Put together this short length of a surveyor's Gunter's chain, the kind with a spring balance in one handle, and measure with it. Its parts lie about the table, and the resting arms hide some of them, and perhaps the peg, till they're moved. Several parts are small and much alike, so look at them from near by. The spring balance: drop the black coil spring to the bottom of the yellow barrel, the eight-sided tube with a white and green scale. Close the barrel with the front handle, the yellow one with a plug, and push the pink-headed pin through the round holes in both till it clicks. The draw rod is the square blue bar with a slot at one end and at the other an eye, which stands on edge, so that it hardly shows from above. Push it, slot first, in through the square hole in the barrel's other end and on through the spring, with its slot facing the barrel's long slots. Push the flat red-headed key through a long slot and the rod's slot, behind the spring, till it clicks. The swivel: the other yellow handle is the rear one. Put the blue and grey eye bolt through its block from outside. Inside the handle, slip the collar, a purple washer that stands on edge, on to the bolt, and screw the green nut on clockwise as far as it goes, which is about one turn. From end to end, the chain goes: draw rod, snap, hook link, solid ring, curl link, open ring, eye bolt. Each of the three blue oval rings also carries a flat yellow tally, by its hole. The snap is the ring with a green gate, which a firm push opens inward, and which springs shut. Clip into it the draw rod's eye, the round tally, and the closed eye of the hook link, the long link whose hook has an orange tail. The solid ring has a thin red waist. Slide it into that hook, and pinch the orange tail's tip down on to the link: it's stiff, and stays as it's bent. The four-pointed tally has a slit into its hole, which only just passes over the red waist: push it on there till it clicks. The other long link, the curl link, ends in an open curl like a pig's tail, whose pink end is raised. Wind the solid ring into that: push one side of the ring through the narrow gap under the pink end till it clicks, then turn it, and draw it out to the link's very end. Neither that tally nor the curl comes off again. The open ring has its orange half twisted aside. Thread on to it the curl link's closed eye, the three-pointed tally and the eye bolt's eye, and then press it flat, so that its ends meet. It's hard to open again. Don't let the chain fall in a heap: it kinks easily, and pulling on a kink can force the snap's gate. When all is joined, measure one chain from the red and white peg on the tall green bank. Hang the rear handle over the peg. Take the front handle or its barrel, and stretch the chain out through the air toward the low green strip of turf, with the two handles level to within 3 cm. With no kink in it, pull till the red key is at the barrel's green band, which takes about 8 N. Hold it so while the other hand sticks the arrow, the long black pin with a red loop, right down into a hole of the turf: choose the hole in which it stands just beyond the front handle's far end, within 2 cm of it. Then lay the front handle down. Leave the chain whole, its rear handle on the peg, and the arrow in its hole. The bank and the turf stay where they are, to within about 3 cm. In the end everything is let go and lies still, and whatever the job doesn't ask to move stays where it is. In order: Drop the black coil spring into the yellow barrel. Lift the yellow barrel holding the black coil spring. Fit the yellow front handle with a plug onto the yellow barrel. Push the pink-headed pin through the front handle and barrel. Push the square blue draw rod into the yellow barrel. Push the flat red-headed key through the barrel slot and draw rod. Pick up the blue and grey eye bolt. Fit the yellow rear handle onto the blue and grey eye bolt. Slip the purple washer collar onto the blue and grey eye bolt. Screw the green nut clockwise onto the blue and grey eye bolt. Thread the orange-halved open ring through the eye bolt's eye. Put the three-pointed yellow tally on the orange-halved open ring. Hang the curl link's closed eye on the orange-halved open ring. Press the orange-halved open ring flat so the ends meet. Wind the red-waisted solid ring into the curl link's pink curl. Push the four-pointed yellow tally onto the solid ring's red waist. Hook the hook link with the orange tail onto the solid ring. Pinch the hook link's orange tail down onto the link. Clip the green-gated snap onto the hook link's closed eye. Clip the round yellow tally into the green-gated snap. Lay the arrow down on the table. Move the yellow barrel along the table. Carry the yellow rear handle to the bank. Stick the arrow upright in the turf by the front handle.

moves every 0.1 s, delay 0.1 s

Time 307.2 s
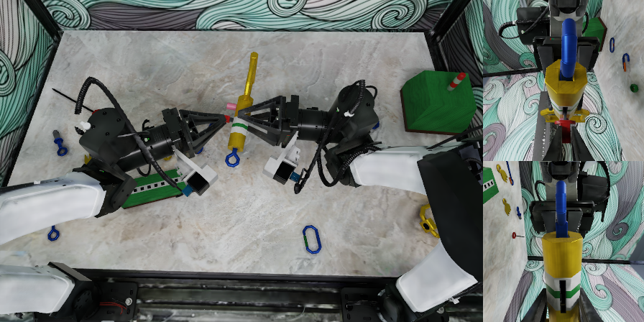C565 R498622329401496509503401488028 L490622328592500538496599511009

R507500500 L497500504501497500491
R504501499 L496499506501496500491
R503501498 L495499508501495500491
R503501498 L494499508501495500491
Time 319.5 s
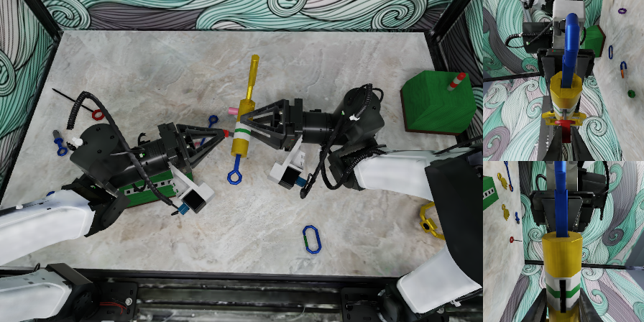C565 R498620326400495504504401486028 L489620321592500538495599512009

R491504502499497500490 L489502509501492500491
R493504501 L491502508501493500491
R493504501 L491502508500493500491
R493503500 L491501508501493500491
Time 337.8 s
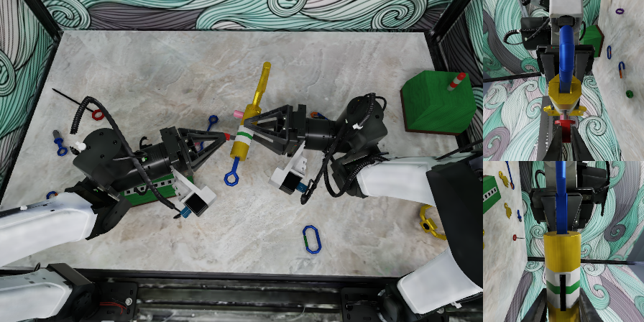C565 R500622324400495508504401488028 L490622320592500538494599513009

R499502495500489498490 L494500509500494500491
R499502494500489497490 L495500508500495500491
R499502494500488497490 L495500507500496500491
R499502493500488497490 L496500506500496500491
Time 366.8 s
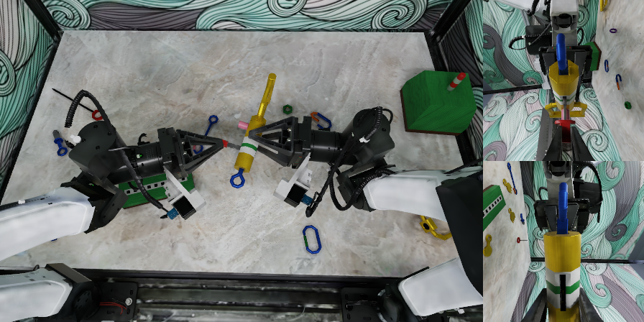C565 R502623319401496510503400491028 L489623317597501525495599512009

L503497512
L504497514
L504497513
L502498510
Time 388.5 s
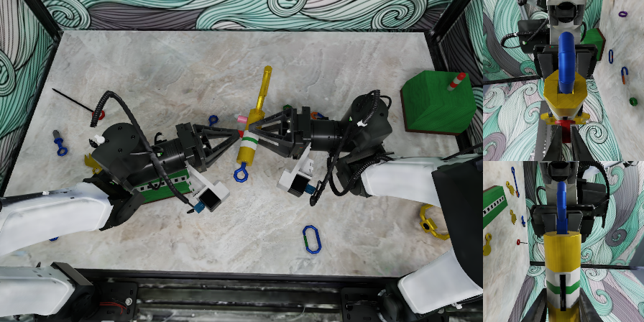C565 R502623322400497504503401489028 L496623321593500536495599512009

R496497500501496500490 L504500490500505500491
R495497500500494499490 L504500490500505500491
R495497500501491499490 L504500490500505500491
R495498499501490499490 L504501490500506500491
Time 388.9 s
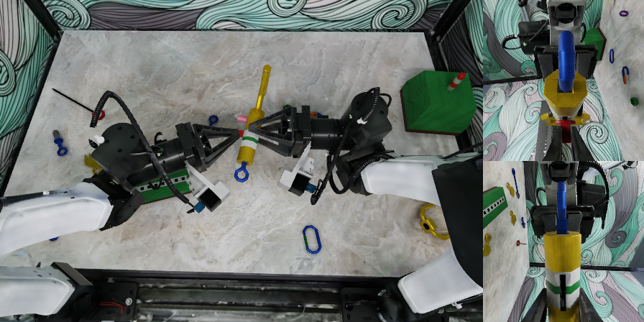C565 R502622322400497501502401488028 L496622321593499536496599513009

R495499499501490499490 L504502490499505501491
R495500498500495500490 L504502490499506501491
R494500497500499500490 L504503490499505501491
R494499497499503500490 L504502490499505501491
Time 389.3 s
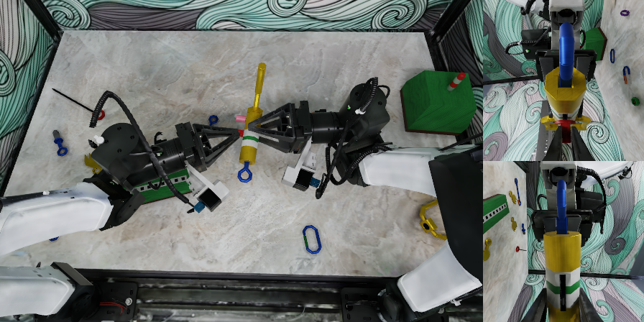C565 R502622323400498495503401488028 L496622321593499536496599513009

R495499497499506501490 L504502490499505501491
R495500497499506501490 L504502490499506501491
R495498497499505501490 L504502490500506500491
R495497497 L504500490500506500491
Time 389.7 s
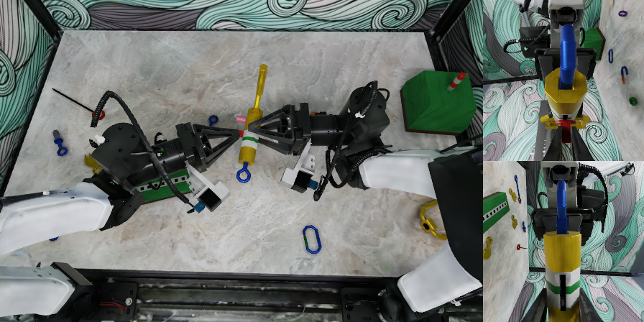C565 R502623323400498498503401488028 L496623322593500536495599512009

R495496497 L504499490500506500491
R495496497 L504499490500506500491
R495496497 L504500490500506500491
R495497497 L504499490500506500491
R495497497 L504500490500506500491
R495497497 L504499490500506500491
R495497497 L504500490500506500491
R495497497 L504500490500506500491
R495497497 L504500490500506500491
R495497497 L504500490500506500491
R497498494499503500490 L504500490500506500491
R499498492499504500490 L504500489500506500491
R500499490499504500490 L504500490500506500491
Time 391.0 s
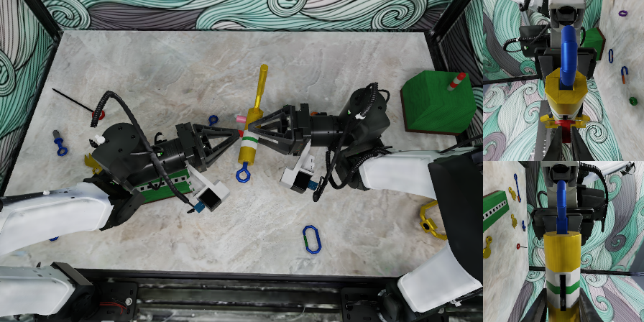C565 R502623322400498500502401488028 L497623321594500535495599512009

R501500490499503500490 L504500491500505500491
R503501490499503500490 L503500492500504500491
R504501490499503500490 L503500493500503500491
R503501492 L502500494
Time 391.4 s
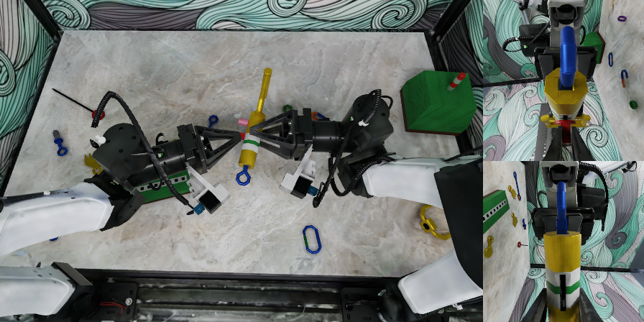C565 R503623320400498503502401489028 L497623320595500533496599512009

R501500494 L500499496
R500500496 L499499497
R500500496 L499499498
R500500496 L499499498
R500500496 L499499498
R500500496 L499499497
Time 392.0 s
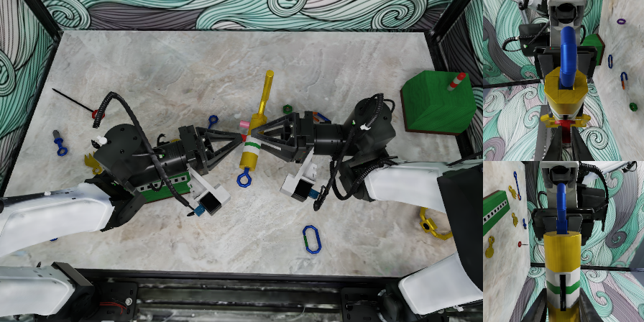C565 R503623320400498504502401489028 L498623319595500532496599512009

R500500496 L499499498
R500500497 L499499498
L499499498
L499499499
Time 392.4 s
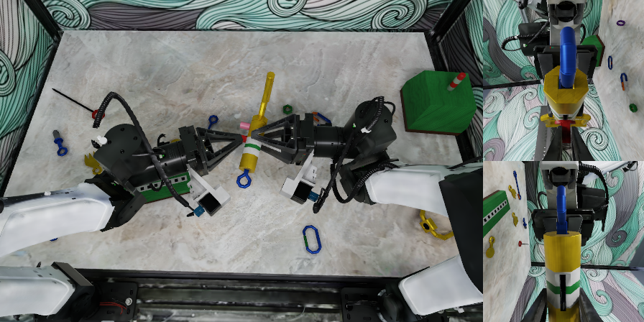C565 R503623319400498504502401489028 L498623319595500531496599512009

L499499499
L499499499
L499499499500501500529
L499499499501501500529
L498499500500500500522
R504500504 L496499504
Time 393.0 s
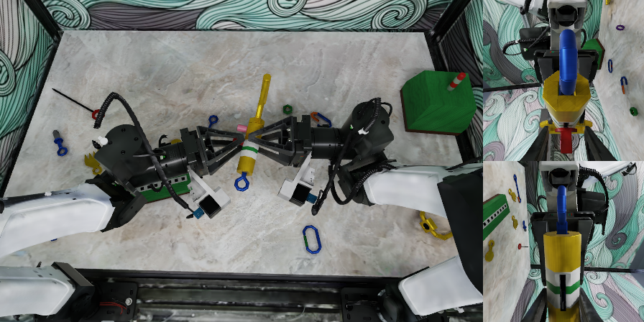C565 R502623318400498502502401489028 L499623317596500528496599512036

R505500505 L496499505
R504500504 L495499505
R504500503 L486499503500497500500
R504500503 L476499501500497500500
R503500503 L462502501495493500500
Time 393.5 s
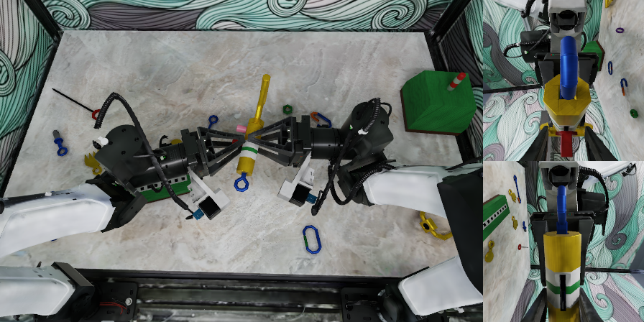C565 R502623318400498502502401489028 L496623316596500528496599511036

R503500503 L452504503491490499500
R503500503 L463504504491491499500
R501499502496501499490 L471508510486490499500
R499499502492502499490 L475512515481487499500
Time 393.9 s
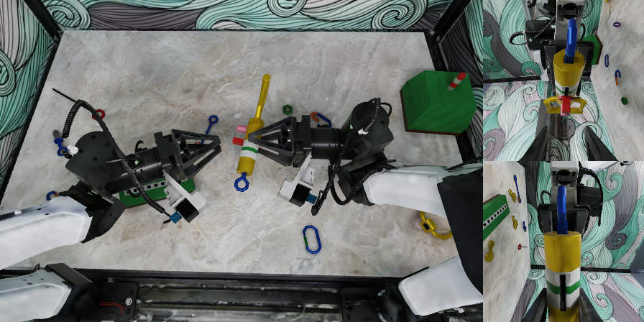C565 R502623318400498502502401490028 L487623317594502534497600503036

R496499502485503498490 L469515520478483498500
R494499504478504497490 L466516521476481497500
R492501506473506496490 L464518523475479497500
R490501506471506496490 L464518524475478496500
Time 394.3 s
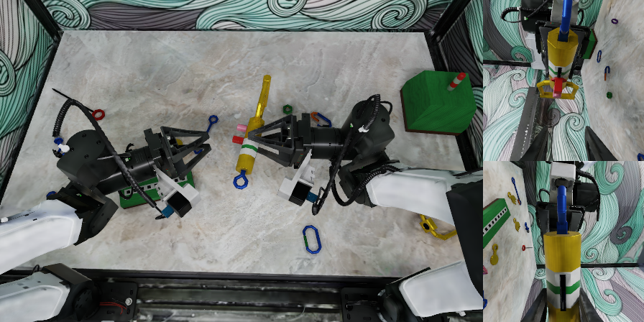C565 R501623318400501506500400508028 L480626321589507544501598482036

R490501507471507496490 L463518523476477496500
R490500508471507496490 L462519522476477495500
R490499508471507497490 L460520521476477495500
R490497508472507497490 L460520520476476494500
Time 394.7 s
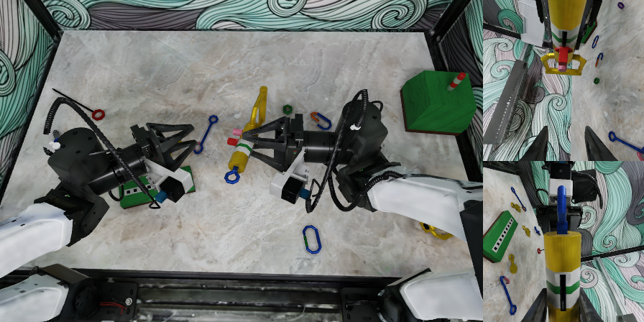C565 R499625318401506511498405532028 L473629326582514555508593465036

R490496508472508497490 L459519519477476494500
R490495507473508497490 L459519517478476493500
R490495506473508497490 L458519517479475493500
R490496506473509497490 L458518516479475493500
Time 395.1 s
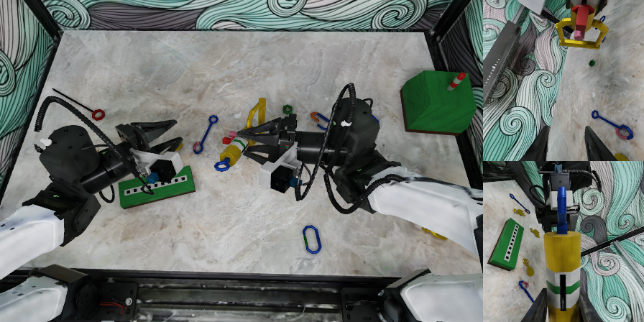C565 R497626319402513515498417556028 L464633331572522566521583449036

R490497505473509496490 L457518514480475493500
R490497505474509496490 L456516514481475492500
R491496504474510496490 L456514513482474492500
R491497503475510496490 L456513513483474492500
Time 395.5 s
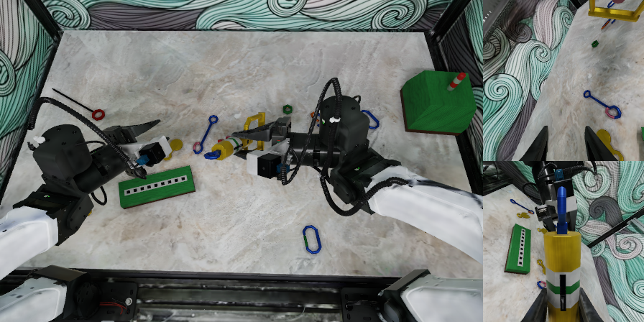C565 R494628319405523520501438578028 L454640334558533574540568438036

R491497502475511496490 L456511512484474491500
R491497502475511497490 L455508513485473491500
R492497502475512497490 L455506512487473491500
R492496502476512497490 L455505512488473492500
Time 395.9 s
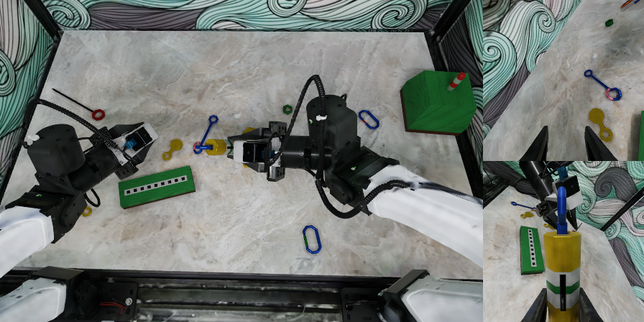C565 R492631318408533522506457590028 L445644336547541578556554438036

R492495501477513496490 L455506510488472492500
R492495500478513496490 L454506509488472492500
R493495499478514496490 L454507508488472491500
R494497499478514496490 L453508507488471491500
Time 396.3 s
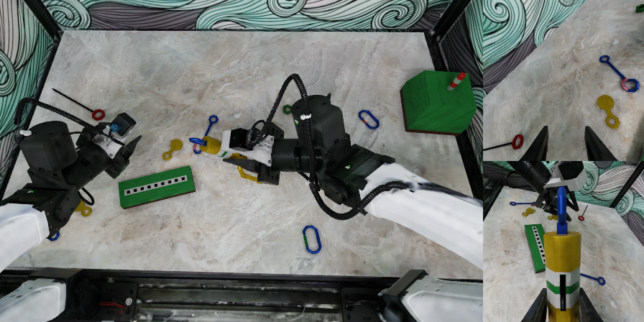C565 R491633317414544524516478596028 L435647338533548581574541446036

R494498499478515496490 L453510505489471491500
R494497499479516496490 L453510504489471492500
R494499498480517495490 L453510503490471492500
R494500498480518495490 L453508503490471492500
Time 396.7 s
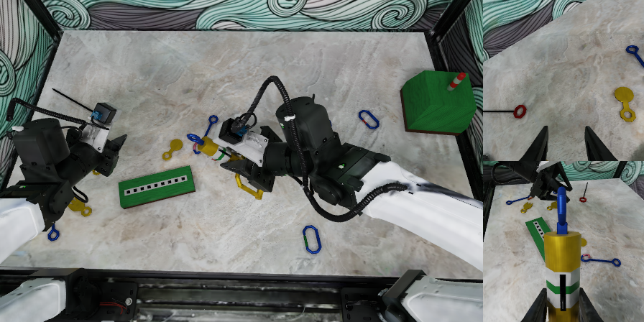C565 R490636314422556526531500595028 L424651340517557580589525463036

R495503498480519494490 L453507501491470493500
R495505498481519494490 L453507500492470493500
R496508498481520493490 L453508498492470493500
R497511498481521492490 L452508496492470493500
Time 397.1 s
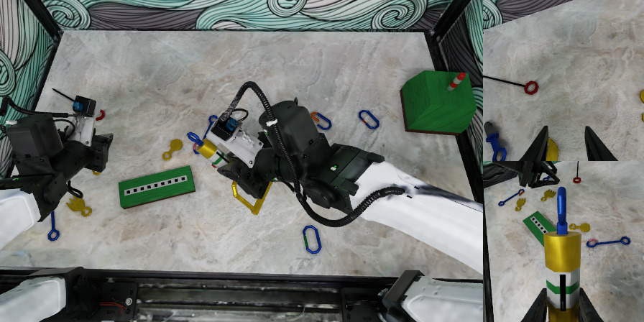C565 R489638312431566527548514587028 L415655340504564577598514484036

R498513498482522491490 L452507495493469494500
R499513497483523491490 L453506495493469494500
R499513496485524491490 L453507493494469495500
R500514496486524491490 L452507492494468495500
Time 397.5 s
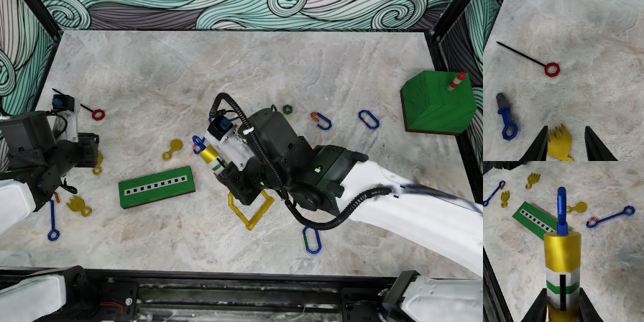C565 R490643309443577528566522572028 L405658339491570571600505508036

R502514496488525490490 L453507490494468496500
R503515497489526490490 L453506489494468496500
R504515496491527489490 L453505488495468496500
R505515496493528489490 L453505486495468497500
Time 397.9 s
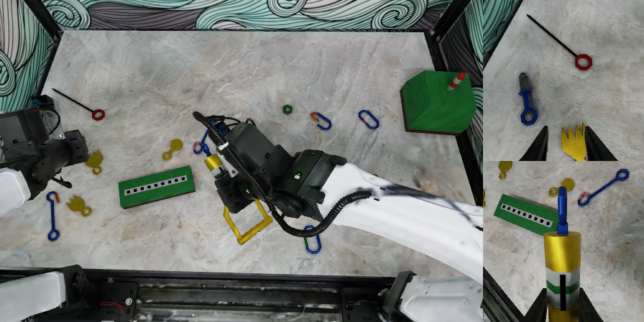C565 R490647306456585530580522556028 L397660338480575563595500531036

R507515496495529488490 L463503488496475499500
R508515496497529488490 L473501490497483501500
R510515497499530488490 L481498492498489503500
R512515497501530488490 L482497493499492504500
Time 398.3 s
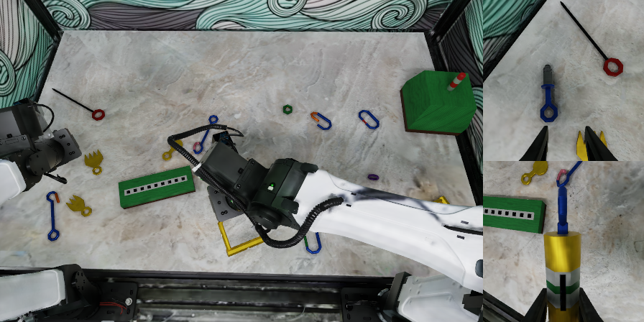C565 R491652302472590533593516534028 L392662337473577557589497545036

R514516497504530488490 L483496494499493504500
R515515498507529488490 L484496494499494504500
R513510501507523490490 L484496494499494504500
R511509504506516492490 L484496494499494504500
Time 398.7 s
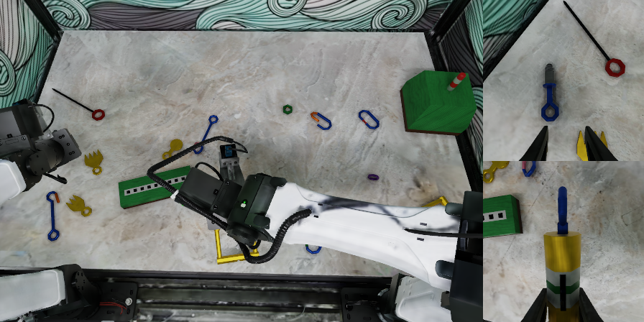C565 R493658298490591540599507509028 L391662337473577557589497546036

R509508507506511494490 L484496494498495504500
R507509507505507495490 L484496494498495504500
R506511505504505494490 L484496495499495505500
R505513504504503494490 L484496495499495505500
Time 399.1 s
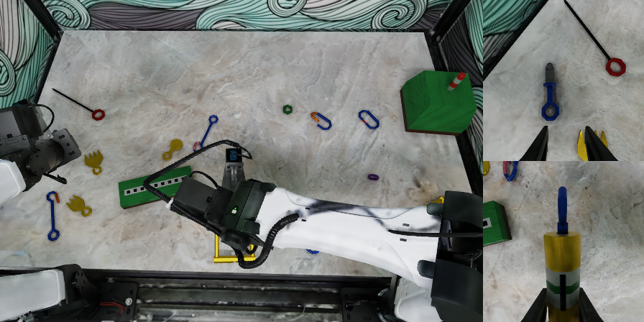C565 R493658299492591542600507502028 L391662337473578557588497546036

R507515503504503493490 L484496495499495505500
R507516503503503493490 L484496495499495505500
R509514503503502493490 L484496495499495505500
R509512503503502493490 L484496495499495505500
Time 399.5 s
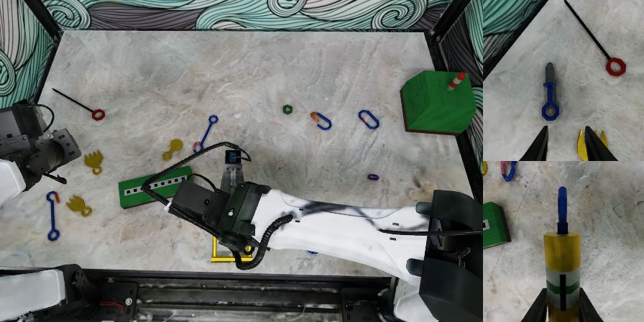C565 R493661299493590542600507501028 L391662336472578557588497547036

R509510503503501493490 L486496496499495504500
R509508503503501493490 L490496498499497503500
R509508503503501493490 L495496500
R510508502503501493490 L497498500
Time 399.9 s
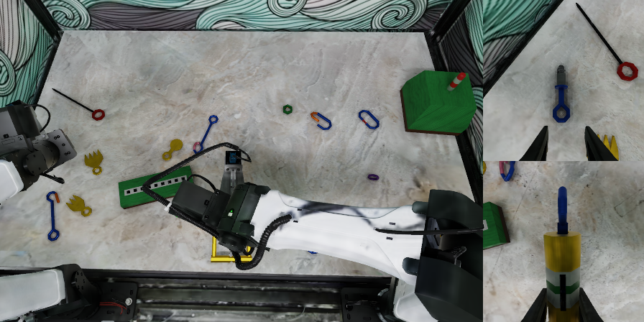C565 R492661299493590543600508501028 L388661336468577555586500551036

R510509502503501493490 L498499499
R510508502503501493490 L498499499
R509507502503501493490 L498500499
R509507503503501493490 L499499499
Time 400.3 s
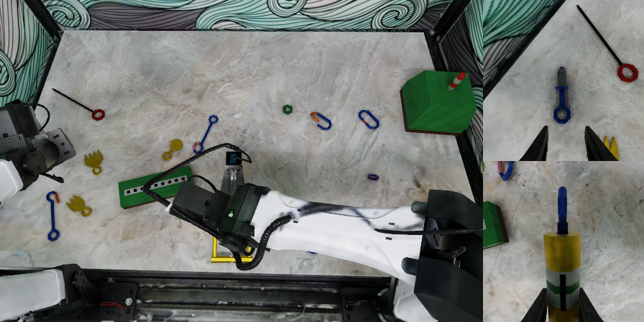C565 R493661299493590543600508501028 L388661336468577555586500551036

R509507503503501493490
R509507503503501493490
R509507503502501493490
R509507503502501493490
R508506502502501493490
R508505502502501494490
R508504501502501494490
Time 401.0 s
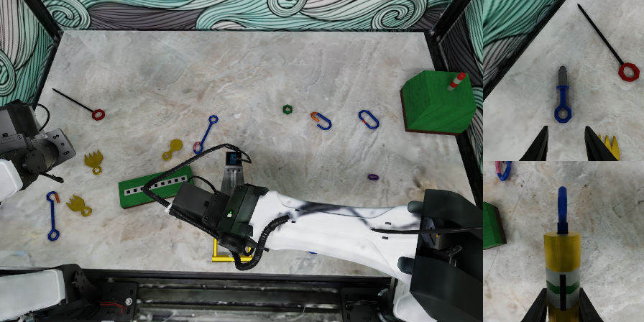C565 R493662299494590544600506500028 L388661336467577554586501551036

R507504501501501494490
R507504501501500494490
R507504501501500494490
R507504501501500495490
R507504501501500495490
R507504501501500495490
R507504501501500495490
R507504501501500495490
R507504501501500495490
R506504500501500495490
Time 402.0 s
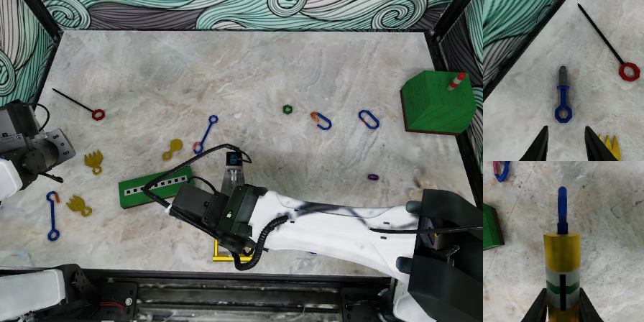C565 R494662300496590544600504500028 L387661336467577554586501551036

R504502500501500497490
R502501500
hold
hold
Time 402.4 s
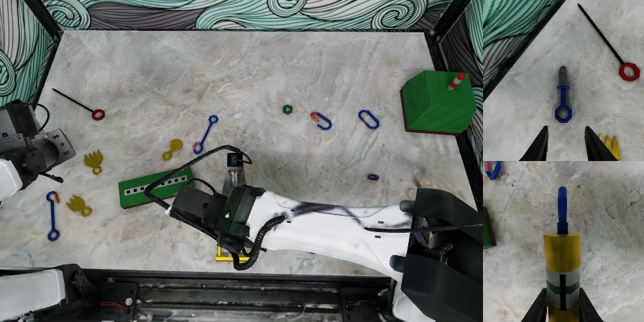C565 R495663300499589545600502500028 L387661336467577554586501551036

R500502500 L498510501
R500503499 L496519502500498500500
R500504499 L496524503
R499505500 L497530501
R498505500 L498528500
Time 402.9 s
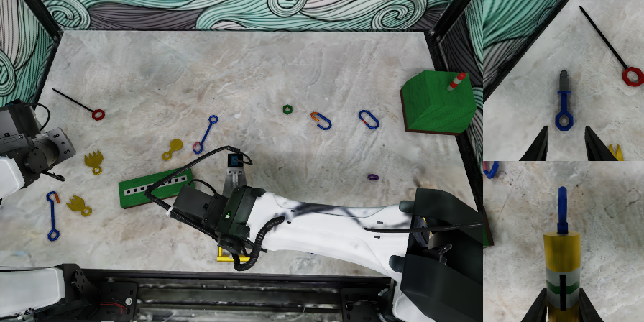C565 R495664300499589545600501500028 L386666337466577554586501552036

R498505500 L498523501
R498504500 L499520501
R498503500 L499519500
R498503501 L500520499
